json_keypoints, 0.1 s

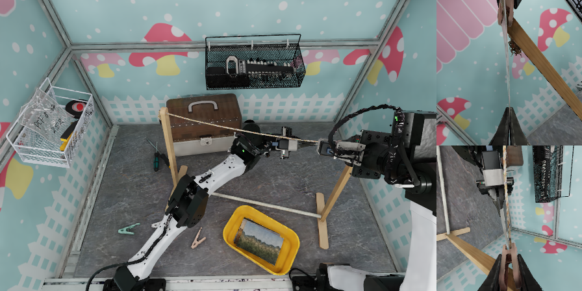R 247 -283 451, 76 12 -64, 65 -15 75, 20. L 348 -258 332, -28 -92 26, -76 5 -65, 2. Camera -112 34 930, 61 -1 -79, -1 -100 0
{"right": {"points": [156.1, -297.7, 528.0, 234.1, -280.3, 436.3, 260.5, -286.2, 466.5]}, "left": {"points": [382.5, -147.6, 300.9, 340.1, -257.7, 325.3, 356.8, -258.7, 339.7]}}

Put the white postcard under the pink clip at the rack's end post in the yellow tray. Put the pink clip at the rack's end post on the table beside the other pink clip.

{"right": {"points": [152.9, -295.6, 530.0, 234.9, -275.5, 443.4, 255.2, -280.7, 467.1]}, "left": {"points": [383.1, -147.0, 306.6, 341.4, -257.1, 331.9, 356.4, -258.0, 345.0]}}
